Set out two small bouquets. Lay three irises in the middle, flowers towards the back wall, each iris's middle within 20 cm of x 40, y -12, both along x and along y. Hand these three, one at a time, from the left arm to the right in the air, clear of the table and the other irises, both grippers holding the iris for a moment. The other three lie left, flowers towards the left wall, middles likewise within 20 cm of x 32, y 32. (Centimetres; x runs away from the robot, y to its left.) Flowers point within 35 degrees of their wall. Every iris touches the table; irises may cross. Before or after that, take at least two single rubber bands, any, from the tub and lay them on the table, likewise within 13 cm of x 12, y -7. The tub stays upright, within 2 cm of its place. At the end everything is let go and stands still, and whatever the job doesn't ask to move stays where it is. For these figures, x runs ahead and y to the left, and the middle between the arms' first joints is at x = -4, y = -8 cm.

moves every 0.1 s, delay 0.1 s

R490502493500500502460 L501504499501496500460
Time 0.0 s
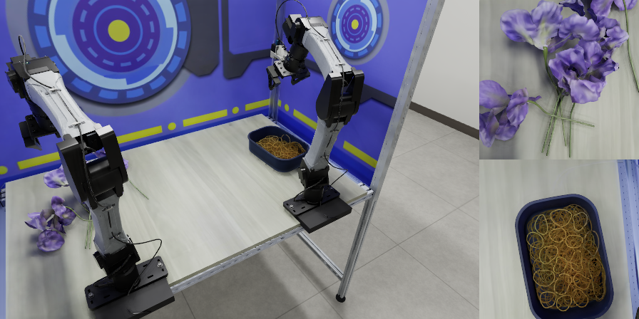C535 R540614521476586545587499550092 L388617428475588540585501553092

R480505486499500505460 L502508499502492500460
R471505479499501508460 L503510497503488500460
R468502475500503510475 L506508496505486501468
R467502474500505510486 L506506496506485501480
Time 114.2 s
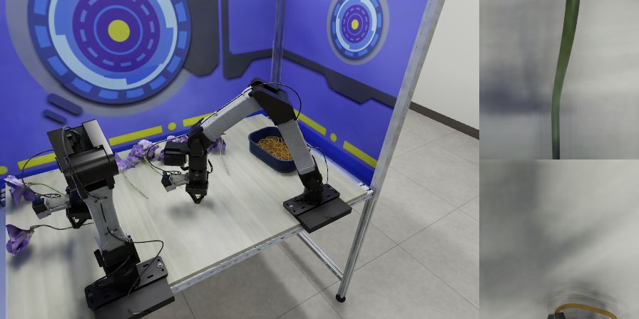C535 R470689450489599496497504600001 L386682415466593484454499589002

R511517501502499496500 L507524485494499497499
R510515501502499496500 L507522486494499498499
R510513502503499496500 L507522485494499497499
R510513502503499497500 L507522485494499497499
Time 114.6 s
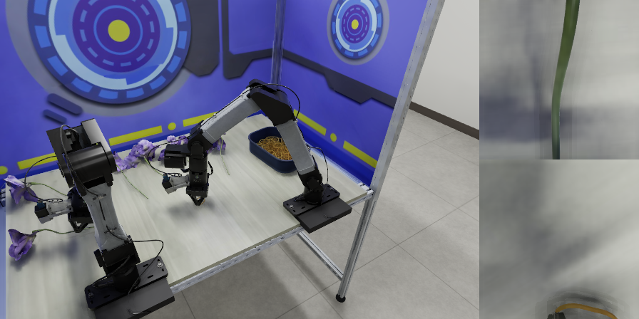C535 R470691450489599496497504600001 L386686415467593483454499589002

R509513502503499497500 L507522485494499497499
R510512501503499497500 L508522485494500497499
R509512501503499496500 L508519484494500497499
R509512501502499496500 L508516484494499497499
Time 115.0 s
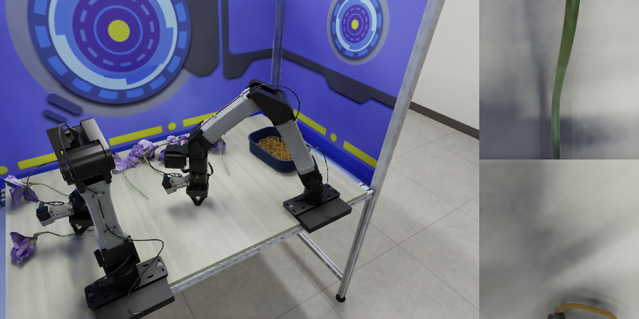C535 R470691450489599496497504600001 L386689415467593483454499589002

R509511501502499497500 L507514485494499498499
R509511501502499497500 L507513486494500498499
R509511502503499497500 L507513486495500498499
R509511502503499497500 L507513486495500498499
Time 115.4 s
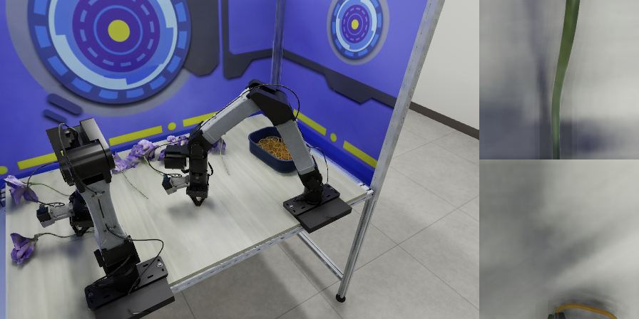C535 R470691450489599496497504600001 L386689415467593483453500589002

R509511502503499497500 L508513485494500497499
R509511502503499497500 L507512485494500497499
R509511502503499497500 L507512486494500497499
R509510501502499497500 L507512486494500497499
R509510501502499497500 L507512486494499498499
R509510501502499497500 L507512486495499498499
R509510501502499497500 L507512486495500498499
R509510501502499497500 L507512486494500497499
R509510501502499497500 L507512486494500497499
R509510501502499497500 L507512486494500497499
R509510501502499497500 L507511486495500498499
R509510501502499497500 L507511486495500498499
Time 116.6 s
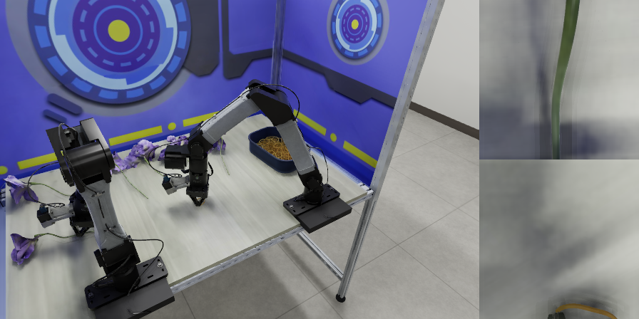C535 R470692450489599496497504600001 L386690414467593482453500588002

R509510501502499497500 L506510488495500498499
R509510501502499497500 L505508490496500498499
R509510501502499497500 L504508490496500498499
R509510501502499497500 L504508491496500498499
R509510501502499497500 L505508491496500498499
R509510501502499497500 L505507491497500498499
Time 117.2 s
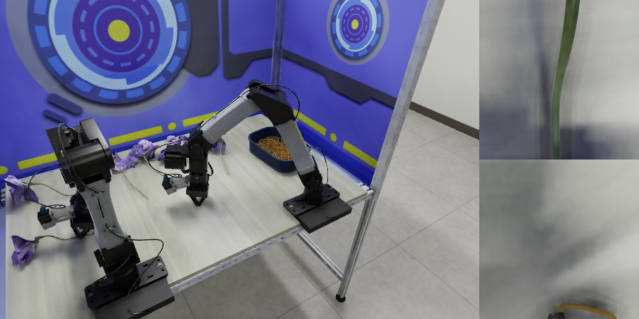C535 R470692450489599496497504600000 L386690413467593481453502588002

R509510501502499497500 L505507491497500498499
R509510501502499497500 L505507491497500498499
R509510501502499497519 L505507491497500498526
R509510501502499497519 L505507491497500498526
R509510503503499497513 L505507491497500498516
R509511506503500496500 L504506492497500499500
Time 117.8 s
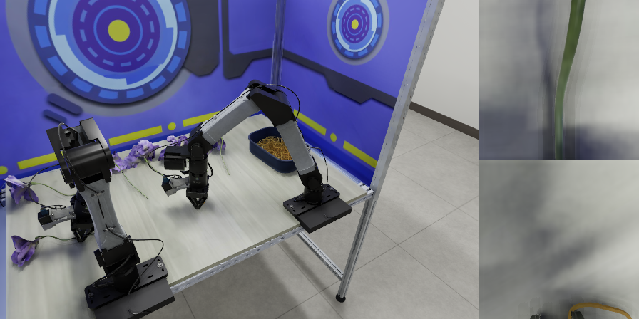C535 R470691448489599495496505600019 L387691413468593481453502588026

R509511507503500497500 L504506493
R509510506503500497500 L504506493
R509511506503500497500 L504506493
R509511506503500497500 L504506493
R510499506503500496500 L505494494
R510488507503500496500 L507482495
R512474513503502498500 L509468504499503499500
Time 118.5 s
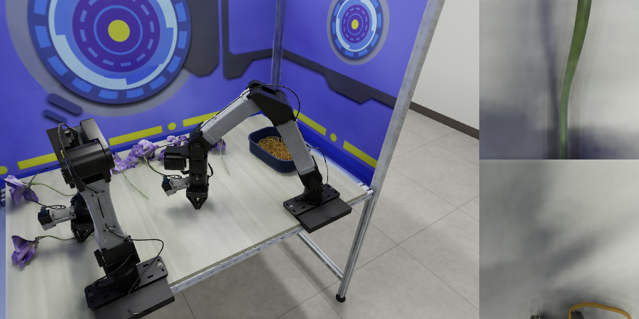C535 R471691448491599495496505600019 L388691411469592477454506588026

R508459518503503502500 L505455521505505502500
R506454529504505506500 L502455535509509504500
R506457537504507508500 L504464538508512504500
R510468537504506506500 L506473533506512502500
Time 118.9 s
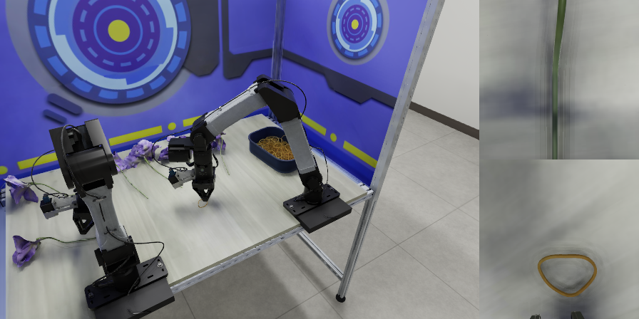C535 R477683452495600495500505600019 L392681413469592477461509592026

R518479538504506503500 L507478532505513502500
R525486538503506501500 L508480533505514501500
R530489541503506500500 L509481534505516501500
R523491531503504500500 L506485527504512500500
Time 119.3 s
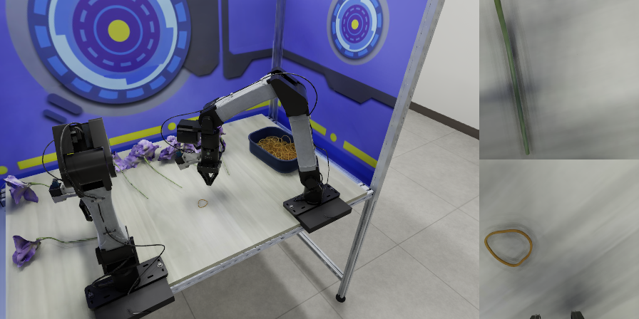C535 R481677464491600497510504599019 L395676422465592484474507596026

R522490530503503500500 L507486526503513500500
R525491532503504500500 L509486529502514500500
R530490538503506500500 L511485533502517499500
R524491529503504500500 L508487527502513499500
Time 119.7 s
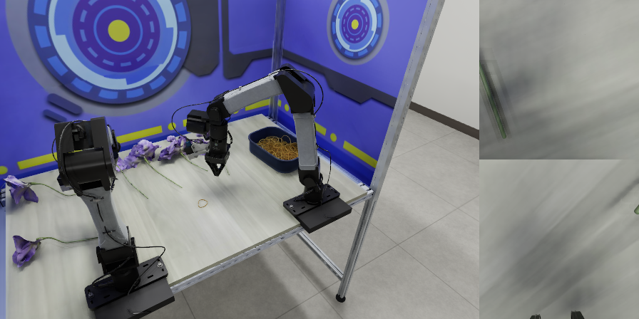C535 R487675474491600498518504598019 L398673429463592490488505599026

R523491528503503500500 L508487526502513499500
R526492531503503499500 L511487529502515499500
R531491537502505499500 L513486533503517499500
R524492528502503500500 L510487527503513499500
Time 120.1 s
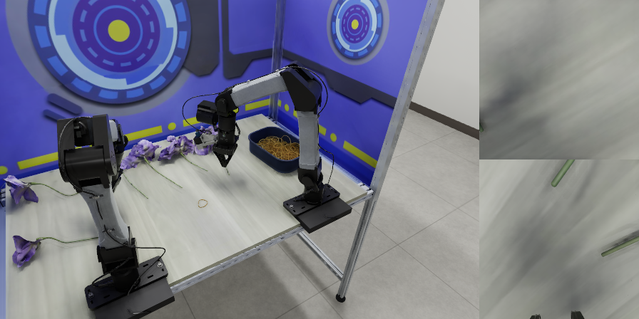C535 R493672484490600499525503597019 L401671435461592496501505600026

R524492526503503500500 L510487527502514498500
R526492528502503499500 L511486530502515498500
R532491535502505499500 L514485534502518498500
R524492527502503500500 L511488526502514498500
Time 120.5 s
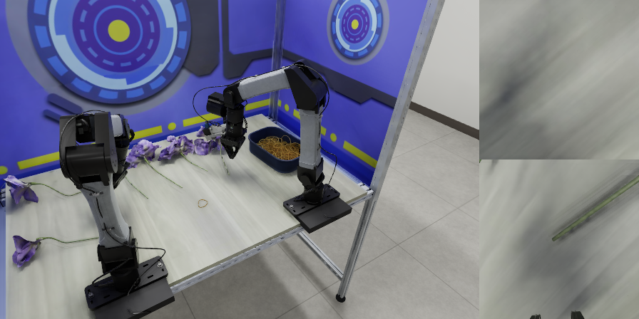C535 R499671494491600500533503594019 L403669442461592501515505599026

R521489527503503501500 L511488526502514498500
R522487530503503501500 L513487528502515499500
R526484538504505501500 L515485534502518499500
R517485530505503502500 L512487527502514498500
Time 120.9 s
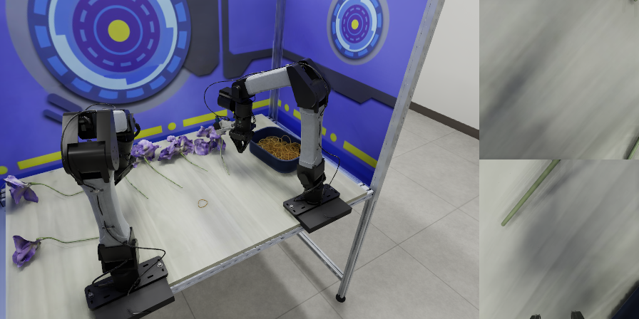C535 R507670503493600500540503592019 L406666449462592507529505596026

R517486530504503501500 L511488526502515498500
R520486532503503501500 L513487528502516498500
R524486540504506501500 L516486532502518498500
R518491530503503500500 L513488526502515498500
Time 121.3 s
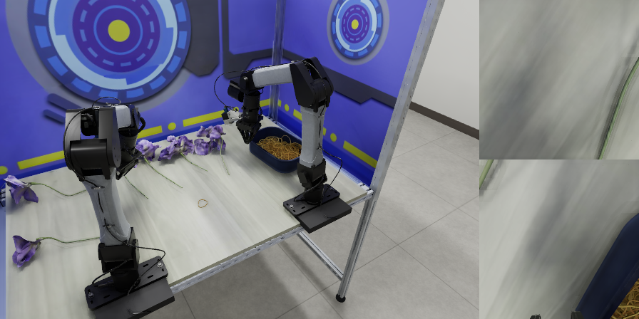C535 R513666513490600503547502588019 L409664456464592512542505591026

R518495528501503499500 L510494522502515498500
R521495531501503498500 L508498523502516498500
R525493539501506499500 L509500527502518498500
R519495528501503499500 L508498522502514498500
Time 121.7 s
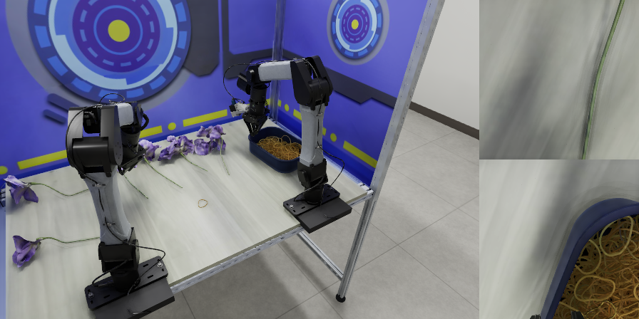C535 R519664522491599504553501585019 L411665461466593516554505584026

R517502528501504499500 L506508520503514499500
R516509530501505499500 L504517519504515499500
R515510527501505499500 L504521511500513498500
R511516520501504499500 L504527500496510498500
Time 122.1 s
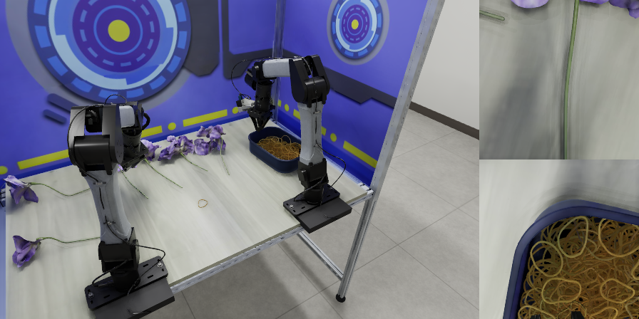C535 R524665531492600504559502581019 L411668467468591525564502576026

R505519516502503500500 L503522501498507498500
R505522512 L502519500499505498500
R508524506498503498500 L502517500499503498500
R508524500497502497500 L502511500499503498500
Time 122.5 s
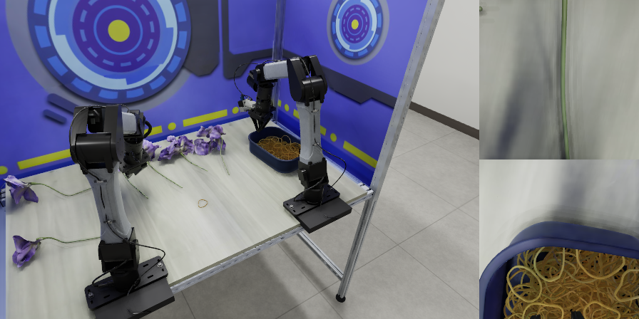C535 R524669537490599508561500579019 L412674467470592525569503572026

R507522499498502498500 L501507500499502498500
R507519498498502498500 L501504501
R507517498498502498500 L501503501
R507517498498502498500 L502503501
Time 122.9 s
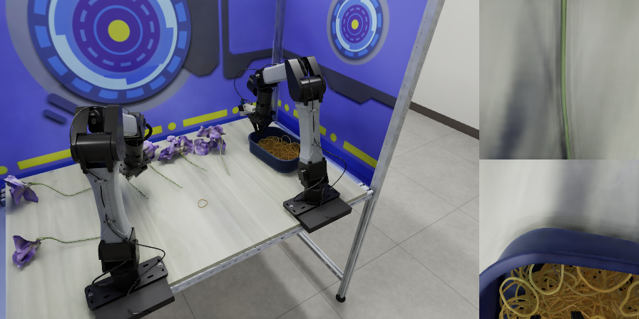C535 R524674537490599508562500579019 L412676467470592525570504571026

R507517498498502498500 L502503501
R507517497497502498500 L501503501
R507514497498501498500 L501503501
R507512497498501498500 L501503501
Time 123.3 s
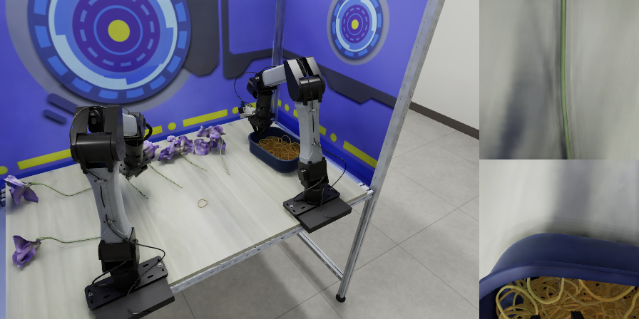C535 R524677537490599508562500578019 L412676467470592525570504571026

R507509498498501498500 L502503501
R507508498498501498500 L502503501
R507508498498501498500 L501503501
R507508498 L501503501
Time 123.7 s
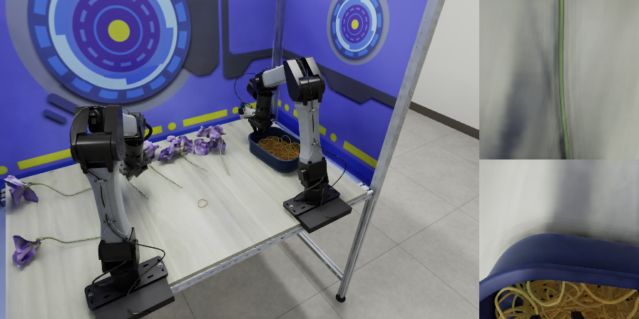C535 R524677537490599507562500578019 L413676467471592525570503571026

R507508498 L501502501
R507508498 L500502501
R506507498 L500502501
R504504499 L500502501
R503501500
